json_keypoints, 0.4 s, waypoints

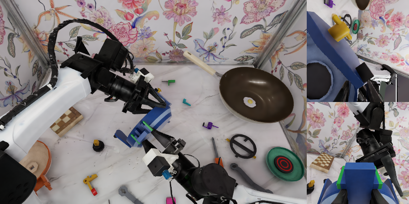R 213 18 263, 67 71 20, 53 -65 54, 30. L 295 -14 269, -22 -88 -42, 8 -45 89, 28. Camera 8 8 696, 58 -1 -81, 0 -100 1
{"right": {"points": [132.5, -67.5, 239.1, 200.0, 34.4, 249.1, 226.6, 1.9, 276.1]}, "left": {"points": [321.1, 91.2, 319.5, 296.9, -25.1, 290.3, 293.1, -3.6, 247.3]}}

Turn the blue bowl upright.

{"right": {"points": [133.0, -67.6, 238.7, 208.5, 24.6, 256.1, 219.1, 11.7, 267.0]}, "left": {"points": [320.8, 90.9, 318.3, 295.5, -18.6, 275.0, 293.8, -9.4, 257.4]}}
